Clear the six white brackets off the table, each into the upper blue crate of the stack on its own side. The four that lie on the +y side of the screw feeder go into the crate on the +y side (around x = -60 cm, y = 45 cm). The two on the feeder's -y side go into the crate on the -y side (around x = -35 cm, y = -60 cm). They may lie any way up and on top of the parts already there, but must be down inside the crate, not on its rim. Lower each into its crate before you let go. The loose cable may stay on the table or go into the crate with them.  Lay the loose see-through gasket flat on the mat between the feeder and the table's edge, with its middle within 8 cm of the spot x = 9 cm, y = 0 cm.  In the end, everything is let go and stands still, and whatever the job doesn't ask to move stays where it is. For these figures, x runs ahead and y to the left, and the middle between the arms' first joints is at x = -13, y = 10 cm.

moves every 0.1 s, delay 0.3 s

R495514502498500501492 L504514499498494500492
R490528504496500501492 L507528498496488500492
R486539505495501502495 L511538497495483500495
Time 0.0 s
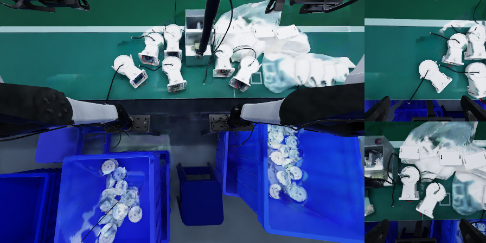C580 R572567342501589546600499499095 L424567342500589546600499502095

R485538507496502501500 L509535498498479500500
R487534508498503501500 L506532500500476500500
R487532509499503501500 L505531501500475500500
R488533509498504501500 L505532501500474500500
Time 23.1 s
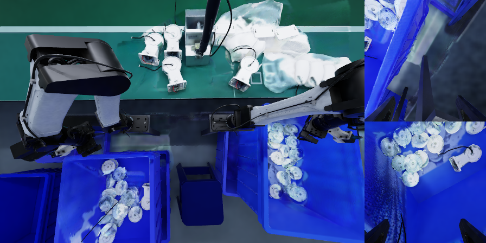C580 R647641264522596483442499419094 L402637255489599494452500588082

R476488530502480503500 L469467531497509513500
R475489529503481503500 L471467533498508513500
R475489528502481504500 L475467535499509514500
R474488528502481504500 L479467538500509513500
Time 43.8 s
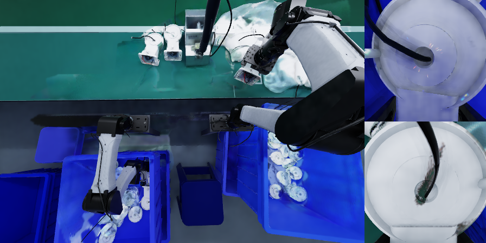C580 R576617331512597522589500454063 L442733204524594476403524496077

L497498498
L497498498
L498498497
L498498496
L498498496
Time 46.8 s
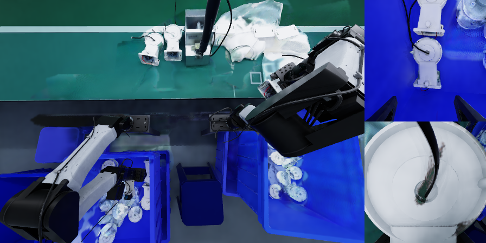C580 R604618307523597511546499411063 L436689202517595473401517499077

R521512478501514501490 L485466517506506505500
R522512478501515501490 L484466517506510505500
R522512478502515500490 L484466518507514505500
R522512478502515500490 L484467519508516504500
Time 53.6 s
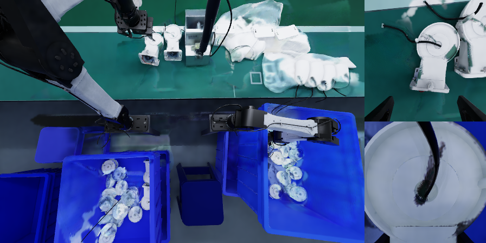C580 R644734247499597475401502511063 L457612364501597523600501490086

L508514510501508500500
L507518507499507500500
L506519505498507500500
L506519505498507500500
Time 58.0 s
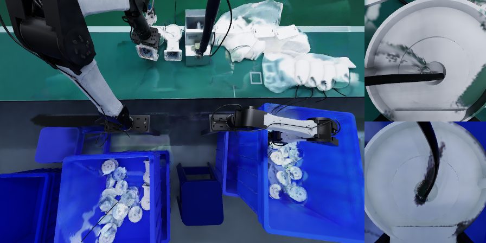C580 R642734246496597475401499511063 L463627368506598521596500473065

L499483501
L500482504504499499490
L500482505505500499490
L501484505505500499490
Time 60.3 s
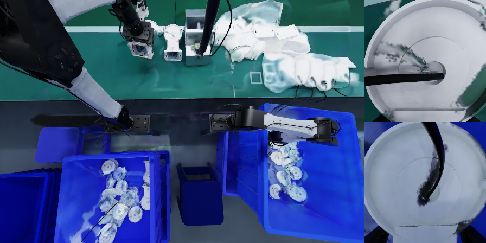C580 R642734246496597475401499511090 L457619361505597522598499482065

R520444496 L465503469500480500490
R510444499 L466504468500481501490
R506447502 L465504466499481501490
R503449505 L465504466499481501490
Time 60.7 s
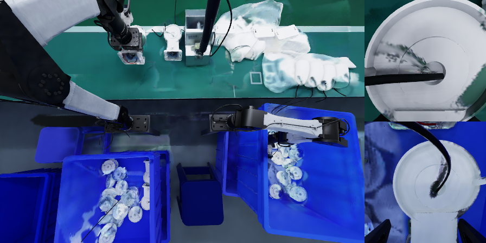C580 R645726245495597476401498512090 L447617351500597524600499500065

R502449506500498500500 L465505465498481501490
R502448508500496500500 L466506462497481501490
R503448511500494500500 L466506461496481500490
R504449514500491500500 L466507461496481500490
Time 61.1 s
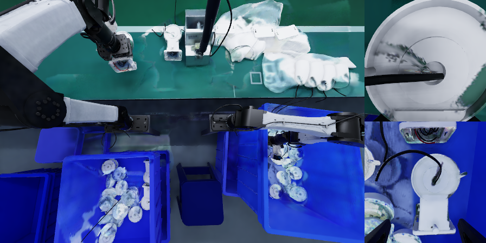C580 R647711245496597476401499512090 L436617342496596526598499519065

R503449515500489500500 L467507460496482500490
R501449515500487500500 L469508460496482500490
R501449515500486500500 L470508460495483500490
R503449514500485500500 L470508460495484500490
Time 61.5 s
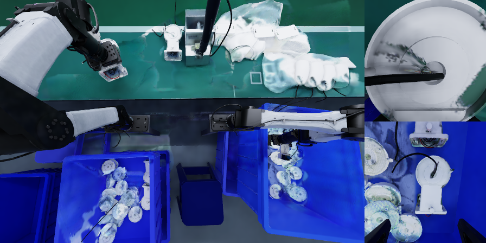C580 R647696247497597475400499507090 L424616333491596526592499539065

R505450514500484500500 L471508460495485499490
R505451514500484501500 L472508460495486499490
R505451514500484501500 L475509461496487498490
R504451514500483502500 L477510462496487497490
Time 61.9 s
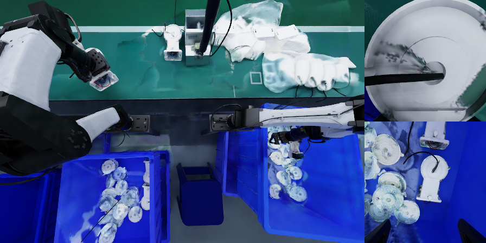C580 R648682250501597475400500494090 L413616322485596523581499558065

R503451514501483502500 L478510463496488497490
R503450516501483501500 L480510463497488497490
R503449518501483501500 L481510463498489497490
R505449519501482500500 L483510463498489496490
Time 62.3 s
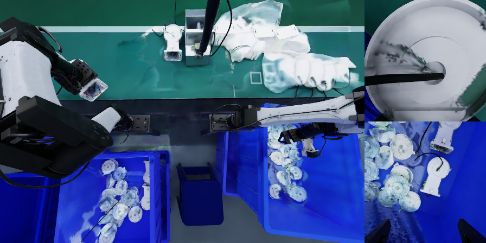C580 R650668253505597475402500480090 L402616310479596518567500574065

R499452524501482500500 L486509463499489496490
R493456529501482499500 L488510462499489496490
R487460532502482500500 L490510462500490496490
R480466535502483501500 L494511462500490496490
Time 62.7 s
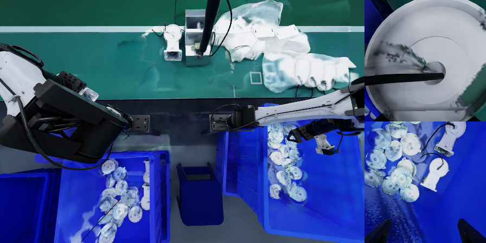C580 R651655257508597475407498464090 L393617298476596513551501586065

R475471535502484501500 L497511462500490496490
R473474536502484501500 L499511463501490496490
R473474536502484501500 L502511462501489497490
R475474536503485501500 L504511462502489497490
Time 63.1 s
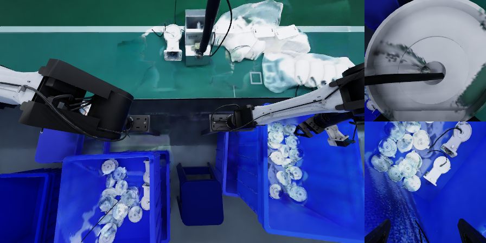C580 R648643266513597477414499449090 L387617284474596507534502594065

R475474535503486501500 L506511463502489497490
R473475535503486501500 L508510464503488497490
R471476534503486502500 L509510465503488498490
R470476534503486502500 L512510466503486498490
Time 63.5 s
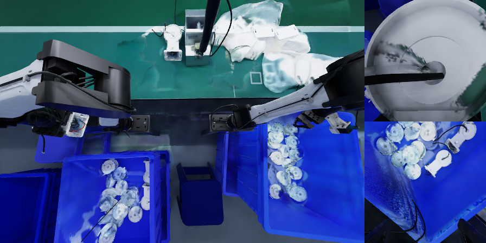C580 R641636277515597480423499436090 L387618269474597502516502599065

R470477534503486503500 L514510466503484499490
R470477534503486503500 L516512467503482499490
R470477534503486503500 L517514467504481499490
R472475534503487502500 L517517468504480500490
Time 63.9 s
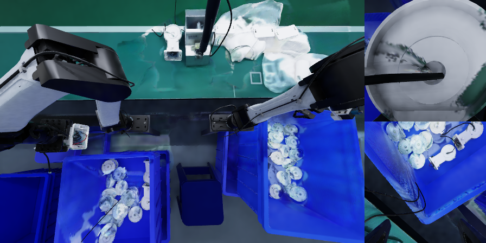C580 R634628288517597484434499425090 L390619255475597496495502600065

R474473535503487501500 L516518468504479500490
R475475536504487501500 L515520469503479501490
R473478537504488501500 L515521469503478501490
R472483537504489501500 L515522468502477502490
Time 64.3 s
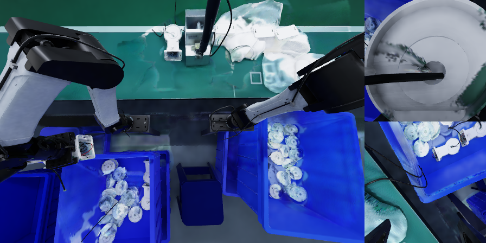C580 R626623298516598487448497415090 L396621241478597490469502595065

R471486538504489501500 L515522466502476502490
R472488537504489500500 L515523465502475502490
R473490537504490500500 L515523464502474502490
R476491535504491500500 L515523463501474501490
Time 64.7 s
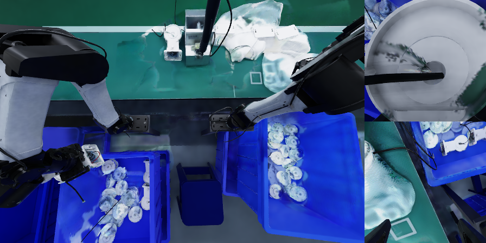C580 R618619310515598490463496407090 L402626230481597486447502585065

R478493533504492500500 L516522463500473501490
R480497529503493500500 L516521461499473501490
R481500527502493501500 L516519459499472501490
R484503524502493501500 L514522460498472502490
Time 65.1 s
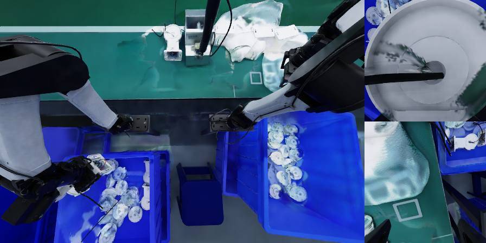C580 R609617321516598494477498403090 L408632219485597483426500568065

R487504522503493500500 L513524460497471502490
R490506519503494500500 L510532469498473502490
R493508518504494500500 L507538476498474501490
R494511514503495500500 L504542484498476502490
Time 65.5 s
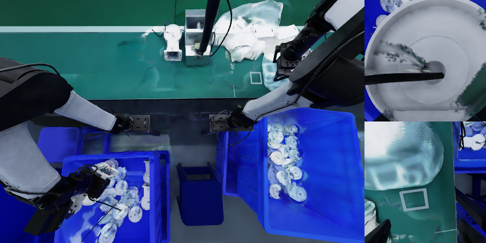C580 R604619328516599494487496401090 L413639209490598481411500545065

R494513511503494500500 L503546491499477502490
R494513510503494500500 L503548498500478501490
R495510509503495500500 L502550501500480501490
R496507509503496500500 L502549501500482501490
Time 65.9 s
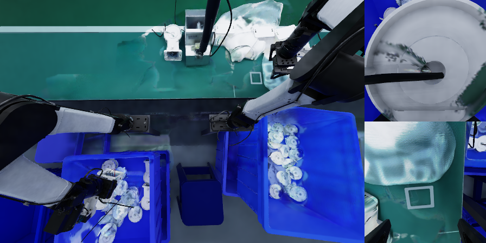C580 R602621331517599496492498400090 L415650202494598479403499523065

R497505507502496500500 L501548502499485501490
R496504506502497501500 L501548502499489501490
R496504505502498501500 L501548503499492501490
R496503504 L501548504500494501490
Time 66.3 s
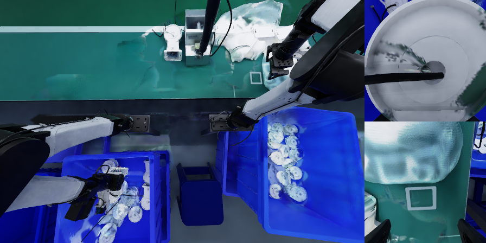C580 R601623332517598497495498400090 L416665202498598481400498505065

R496503504 L501548504500496501490
R496503504 L500547503500497501490
R496502503 L499546500
R498501503 L499546500
